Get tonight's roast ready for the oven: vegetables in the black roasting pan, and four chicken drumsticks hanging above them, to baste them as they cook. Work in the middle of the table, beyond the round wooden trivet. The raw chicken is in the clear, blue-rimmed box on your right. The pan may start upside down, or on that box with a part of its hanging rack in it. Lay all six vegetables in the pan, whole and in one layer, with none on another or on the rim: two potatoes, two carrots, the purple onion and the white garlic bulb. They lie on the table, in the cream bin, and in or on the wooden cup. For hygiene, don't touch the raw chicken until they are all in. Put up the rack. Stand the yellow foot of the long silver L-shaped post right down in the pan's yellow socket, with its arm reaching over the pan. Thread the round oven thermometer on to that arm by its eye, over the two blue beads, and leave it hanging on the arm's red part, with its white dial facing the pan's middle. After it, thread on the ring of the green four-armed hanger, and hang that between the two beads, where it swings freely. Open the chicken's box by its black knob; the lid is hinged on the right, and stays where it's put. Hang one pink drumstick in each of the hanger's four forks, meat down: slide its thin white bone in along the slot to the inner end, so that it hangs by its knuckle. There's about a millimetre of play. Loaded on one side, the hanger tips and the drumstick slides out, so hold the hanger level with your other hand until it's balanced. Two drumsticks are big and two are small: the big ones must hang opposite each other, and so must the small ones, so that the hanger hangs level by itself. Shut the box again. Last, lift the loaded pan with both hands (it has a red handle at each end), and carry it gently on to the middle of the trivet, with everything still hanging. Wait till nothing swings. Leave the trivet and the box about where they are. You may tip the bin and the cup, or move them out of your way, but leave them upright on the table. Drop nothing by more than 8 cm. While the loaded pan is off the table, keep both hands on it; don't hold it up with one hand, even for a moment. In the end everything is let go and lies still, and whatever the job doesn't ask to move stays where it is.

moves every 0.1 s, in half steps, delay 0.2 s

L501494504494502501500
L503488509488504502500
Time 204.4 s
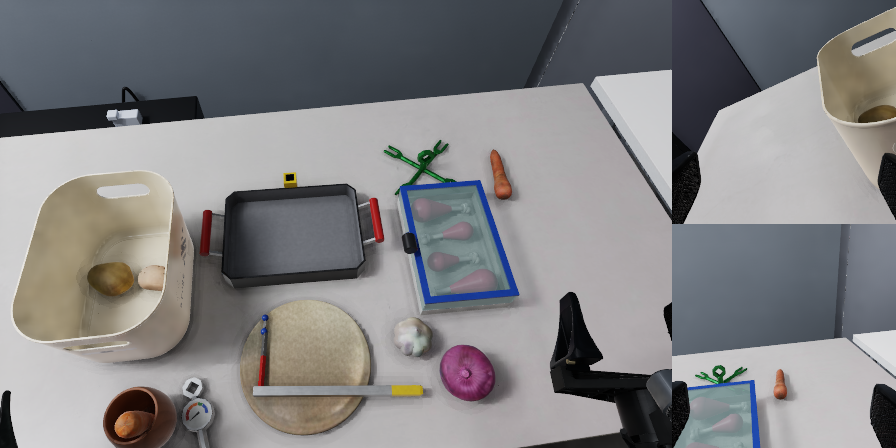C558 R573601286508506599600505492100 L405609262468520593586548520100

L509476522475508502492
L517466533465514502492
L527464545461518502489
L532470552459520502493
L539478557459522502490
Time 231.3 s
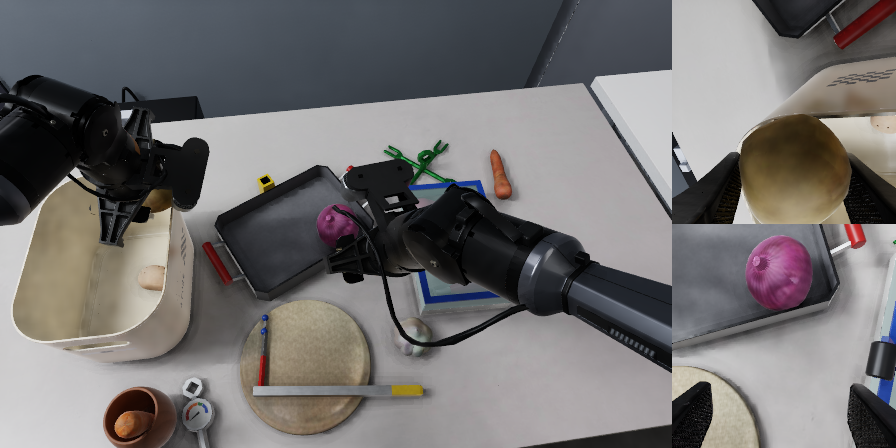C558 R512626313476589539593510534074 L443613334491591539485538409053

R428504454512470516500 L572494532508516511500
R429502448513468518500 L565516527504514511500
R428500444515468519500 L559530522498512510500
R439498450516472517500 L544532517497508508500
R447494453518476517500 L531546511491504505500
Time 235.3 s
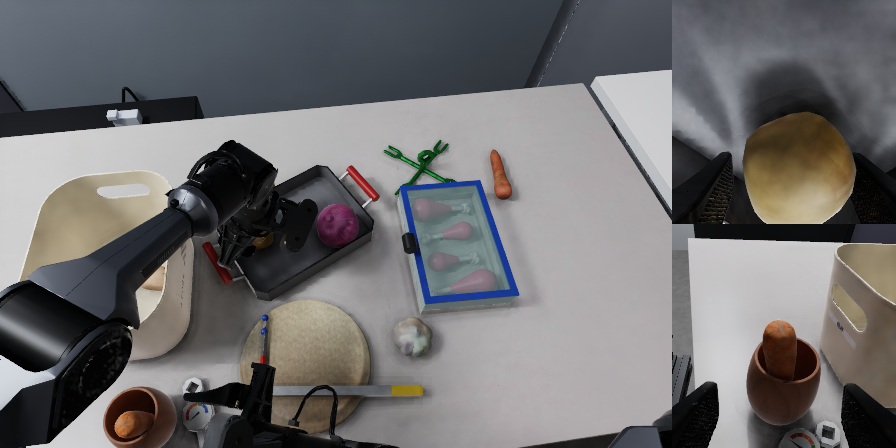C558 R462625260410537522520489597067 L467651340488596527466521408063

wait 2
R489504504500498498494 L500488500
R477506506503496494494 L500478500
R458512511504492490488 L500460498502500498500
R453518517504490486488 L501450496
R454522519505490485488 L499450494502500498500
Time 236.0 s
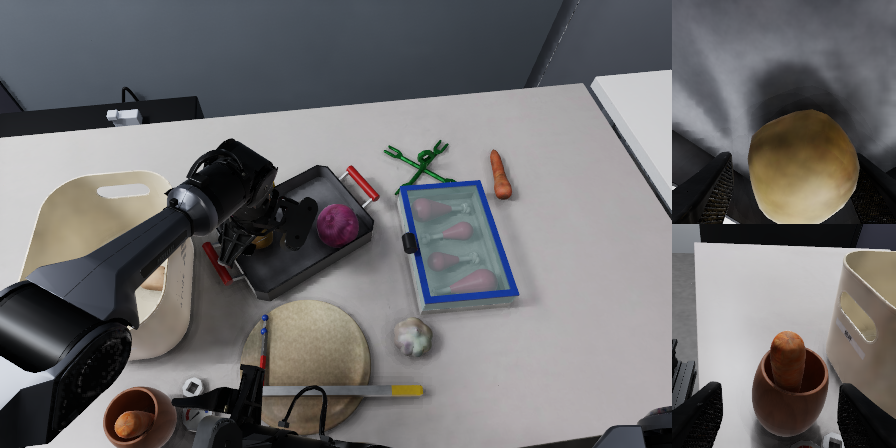C558 R458625259409536520517489598061 L467650341488595528467523408063

R471520514504492486493 L499464492
R478518511502496490493 L499476492
R480518511501498492500 L499484492
R482516511501500494500 L499486492
R484514512501500494500 L499486492
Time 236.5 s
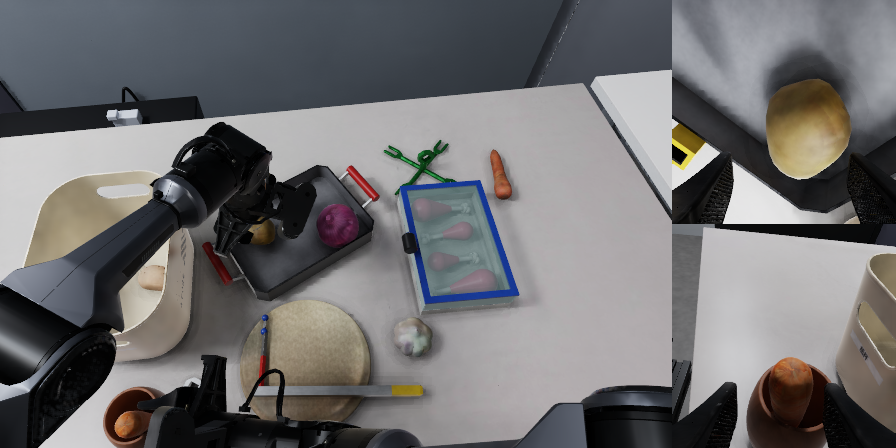C558 R449627261410541515510485598045 L468642342489595531468526409063

R488512512 L499488492498502502500
R492510511 L501490492
R492510511 L501492492
R490512511 L501496492
R492512511 L501496492
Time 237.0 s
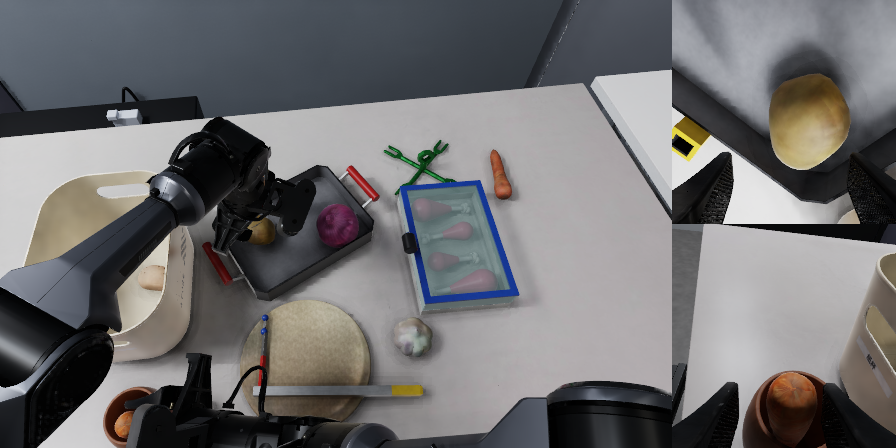C558 R445629262410542514508484598045 L467640342490595531468526409063

R496510510 L501496492
R501506508 L501496494
R503506509499502496494 L503498496
R505506507499502496494 L503500496
R505504507499502496488 L502500498
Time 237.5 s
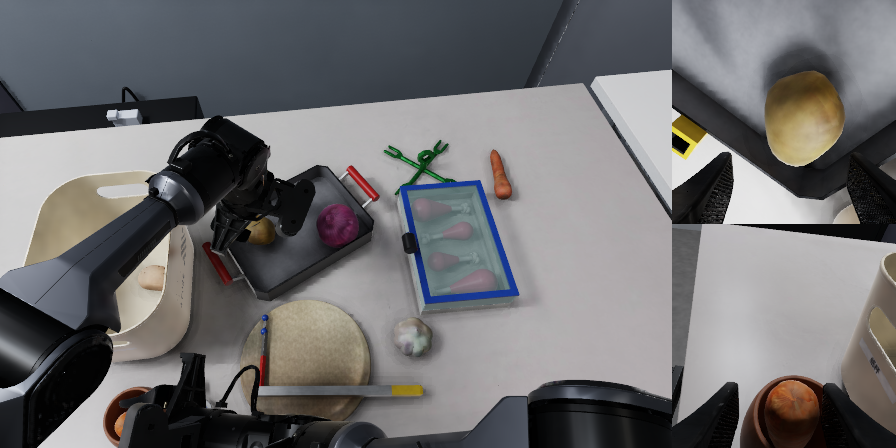C558 R444630262411542514508484598043 L467640341489595530468525409063

R503504507500502498488
R503500505500502498488
R502498502500500500488
R500498502500500500488
R500498502500500500488
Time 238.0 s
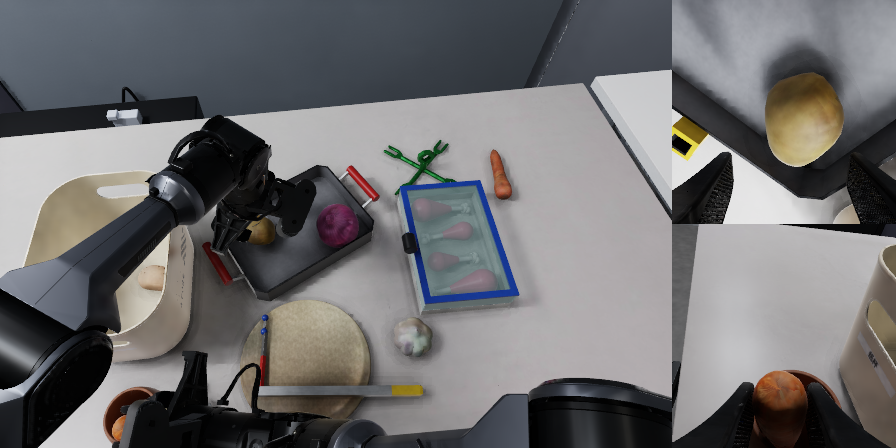C558 R444631263411544515509485598028 L467639341489595530467525409063

R502500502500500500494
R500498500500500500494
R500498500500500500494
R500498500500500500504
hold
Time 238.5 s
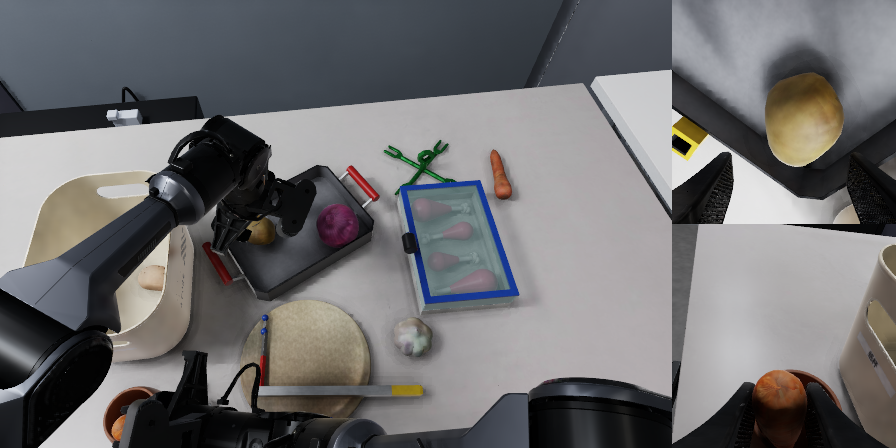C558 R444631263411544515509485598027 L468639341489595530467525409063

R500500500
R502500500 L497494491501496496500
L495486483501490492500
L487468468503478482500
L481454456504466476500
L477446452507458471500
L475442453507456469500
L473444453505454468500
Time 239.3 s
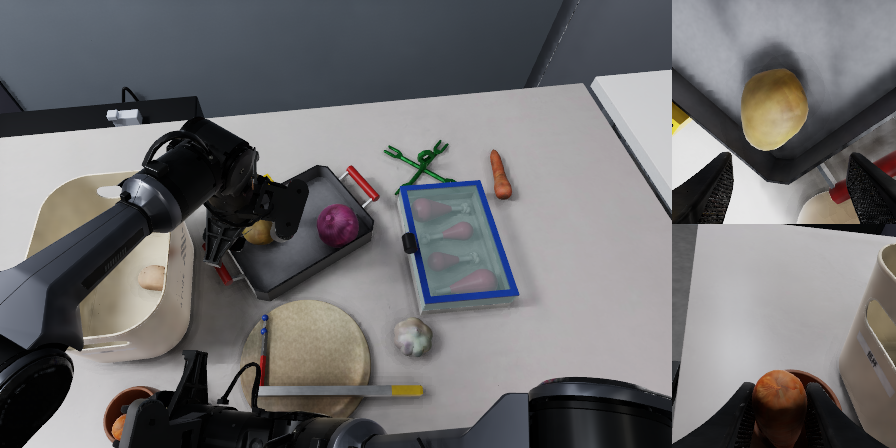C558 R444631263411544515509485598027 L466634333493596528479526406063

L475444451505454468500
L473446453507454469500
L473448455507454469500
L470452461509454469500
L469456465509454469500
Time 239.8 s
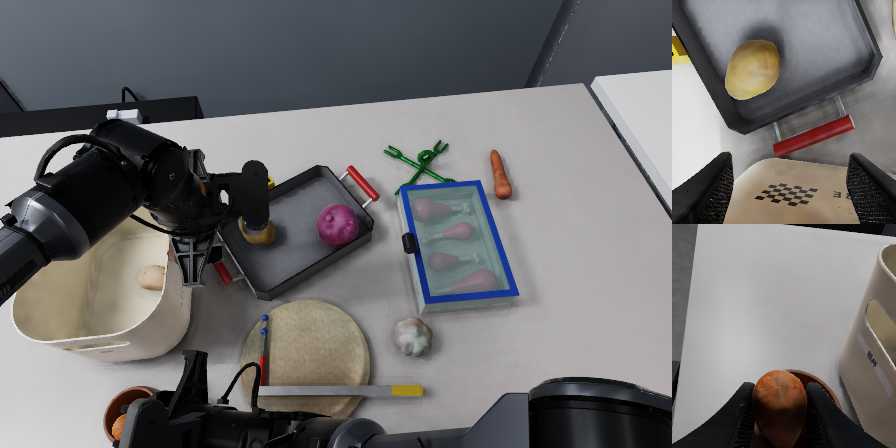C558 R444631263411544515509485598027 L459620320503595531517530406063

L467464468509456467500
L464468472511456467500
L462474474511456469500
L461476476513454470500
L461478476513454470500
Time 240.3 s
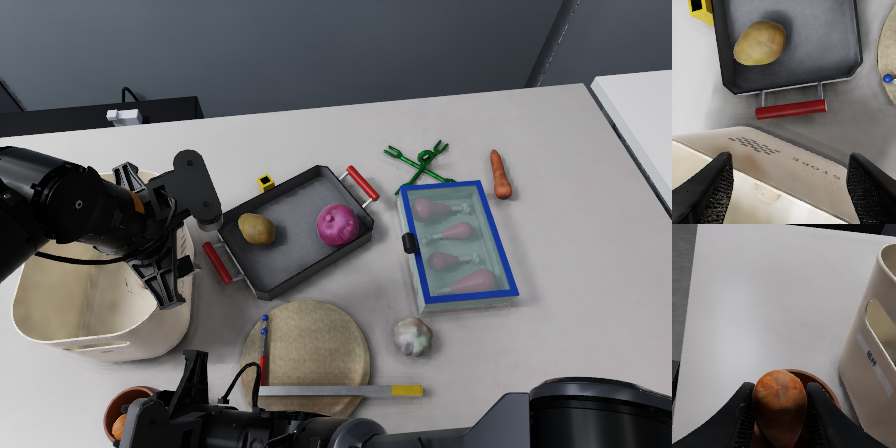C558 R444631263411544515509485598027 L452613312511592537546529416063

L463480476513454468500
R498488500 L463484480511460469500
R498476502 L462490484508464473500
R495448503 L460498500503478480500
R491422505 L460504512500488486500
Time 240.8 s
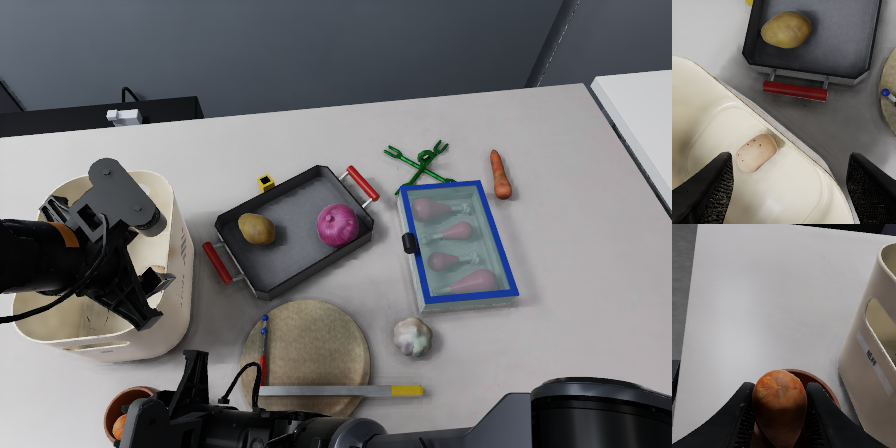C558 R445630263412545515509485598027 L444609303516586548574521436063

R489432504 L471504516501496492500
R489424504 L474512524496510497500
R493418505 L470520534489520502500
R493420505 L470522536489522504500
R520436515499504506500 L467526539487526506500
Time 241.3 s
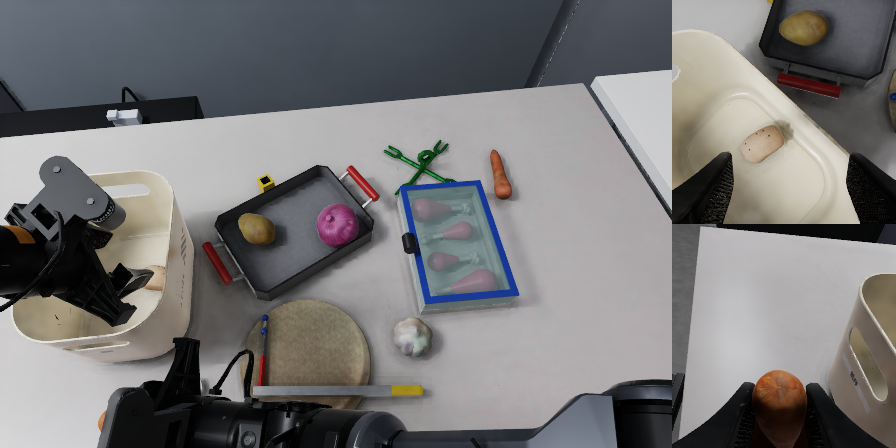C558 R445618263412546515508485598027 L437610306521586546575516436063

R549458524495508507500 L464530545483532507500
R547476524495508505500 L472526538485526506500
R547492536491512505500 L471542530485528506500
R543500547489518504500 L470558525483530505500
R535498544489518504500 L476554522485528504500
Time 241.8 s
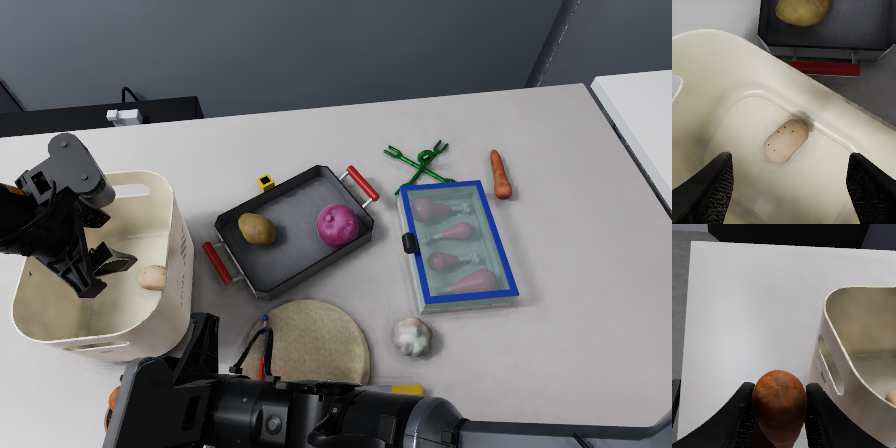C558 R452611267412545517513487598027 L432614313525590535562513423063

R523498548487520504500 L478566513485526504510
R512496553485524504500 L481576507486526502510
R509498560482528501500 L481586503486528502506
R513504573478534498500 L483582503486526502500
R515506583474540500500 L486572502488522502500
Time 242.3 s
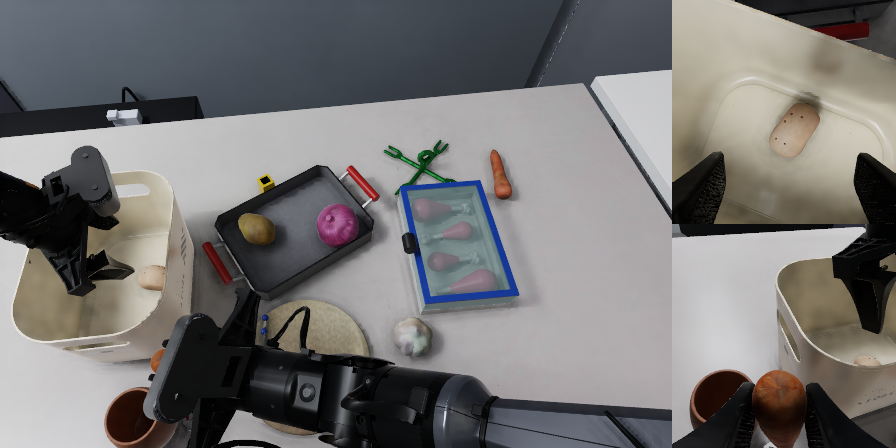C558 R459613277416547526526494596027 L427625317528594521545507411072

R509506560480530501500 L489546502492512501500
R511512558478530500500 L492526501496506499500
R513512561476530498500 L494512501
R508510552482524499500 L494508501
R510510548480524501500 L496508501
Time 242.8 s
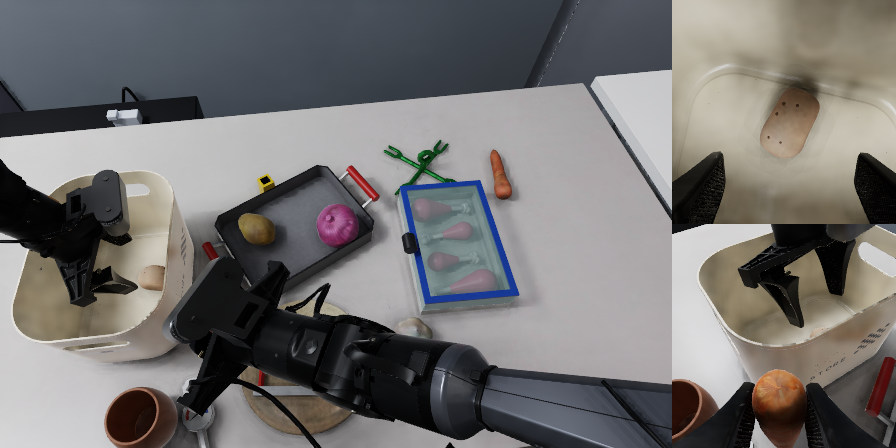C558 R463615291424554537548508587027 L426635317529595513534502406072

R509510544479524503500 L496508501
R509510544479524503500 L498508502
R505506533484518501500 L498506502
R501506529486516502500
R502506525488514502500
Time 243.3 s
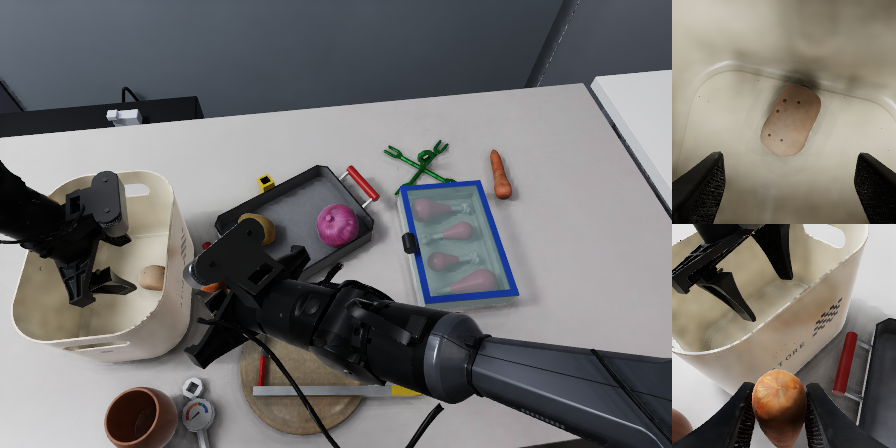C558 R467616298430559541561517578027 L425636317530595512534501406072

R500506524487514504500
R500504522489512502500
R501504520489512502500
R501502520489512502500
R499504520489512504500
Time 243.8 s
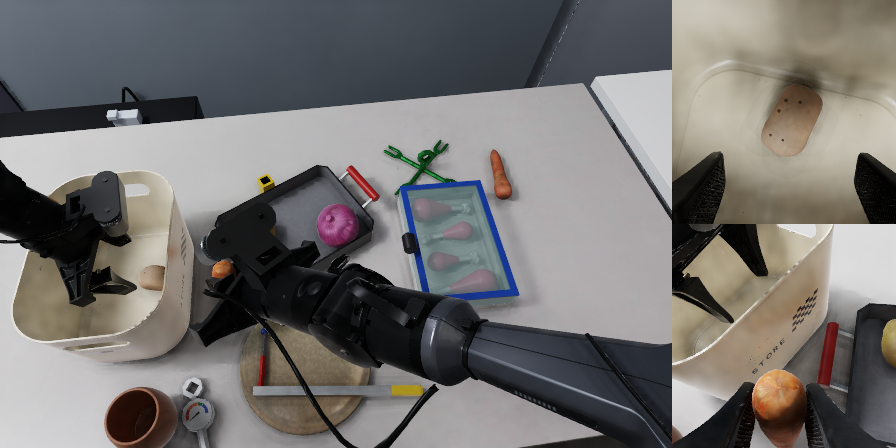C558 R469618302434562542567523571027 L425636317530595512534501406072

R495502515491508503500
R494502511495504503500
R492500509
R491500507
R491500507
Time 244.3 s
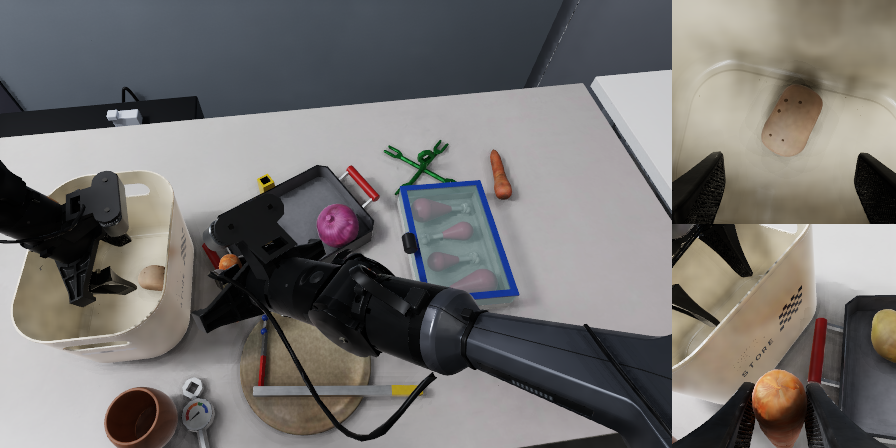C558 R470618304436564543571527566027 L425636317530595512534501406072

R491500507
R493498505
R493496503
R495496503
R498496502
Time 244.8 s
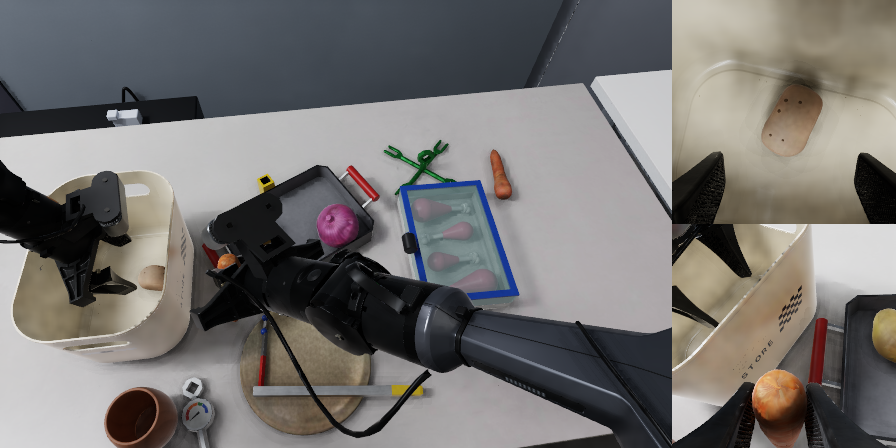C558 R470619305436564543571527565027 L425636317530595512534501406072

hold
hold
hold
R511504518488512502500
R521510534475522504500
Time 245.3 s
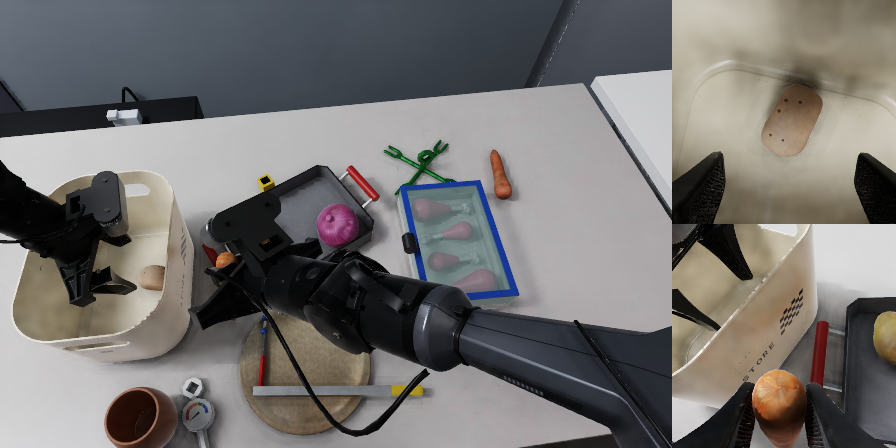C558 R469618305436563543571527565027 L425636317530595512534501406072

R530514543465530506500
R532520542461532506500
R531518535458530507500
R527516533458530509500
R524512528455528513500
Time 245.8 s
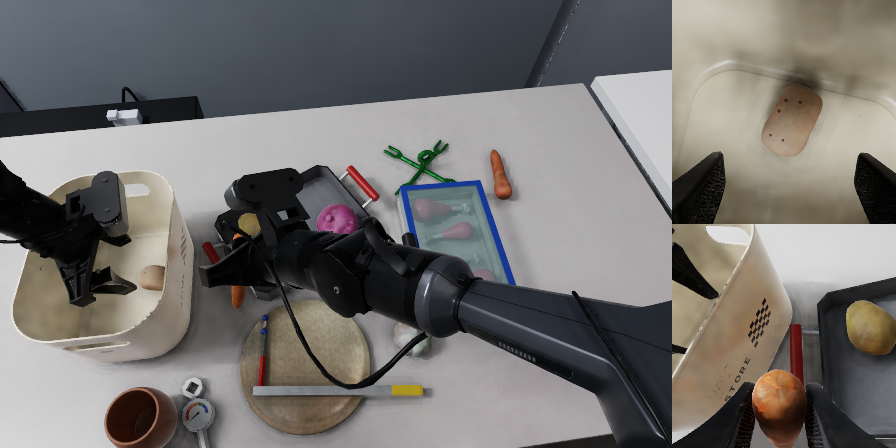C558 R474620314441568542579542544027 L425636317530595512534501406072

R520510526455528515500
R519506523455526517500
R515500521456524519500
R513494520456522523500
R509490520457522526500
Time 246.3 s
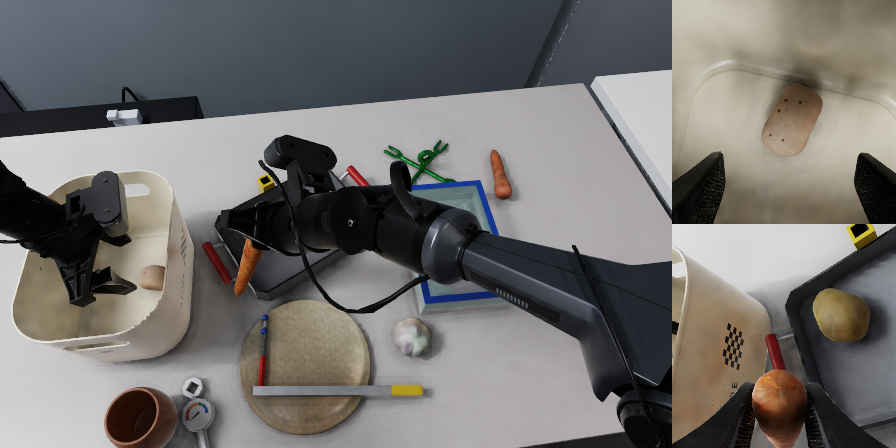C558 R478620321441572535580559514027 L425636317530595512534501406072

R508492524457520526500
R508494526458520524500
R511502532456520521500
R513510534454522519500
R518522539453524515500
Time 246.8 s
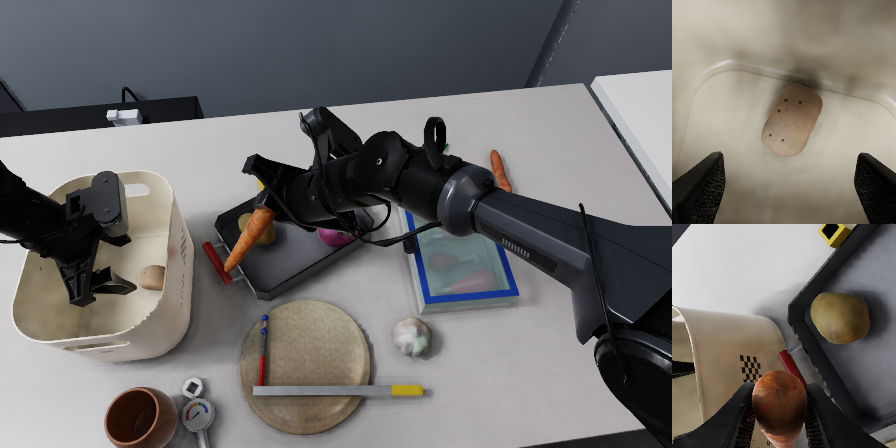C558 R481618329434570528569571484027 L425636317530595512534501406072

R522532542454524511500
R524540542452526508500
R525544545451524504500
R527546545451524504500
R529546545451524502500
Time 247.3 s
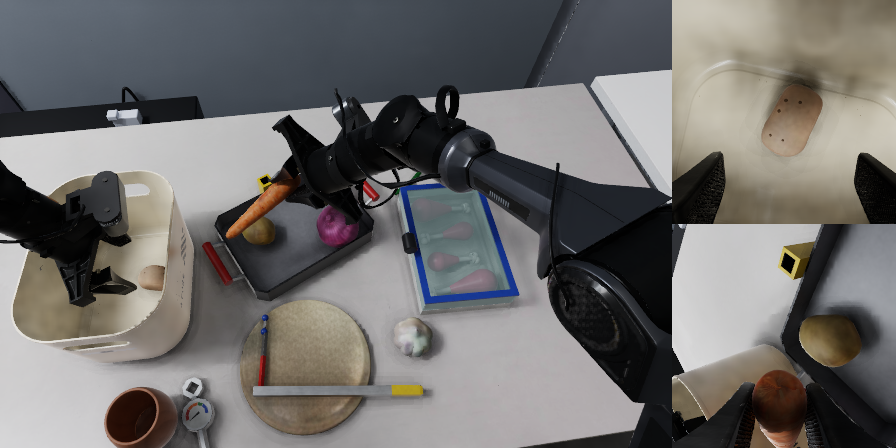C558 R485623340433571522557568454027 L425636317530595512534501406072

R530546543451524502500
R530546543451524502500
R530546543451524502500
R530546541451524504500
R527552533453522501500
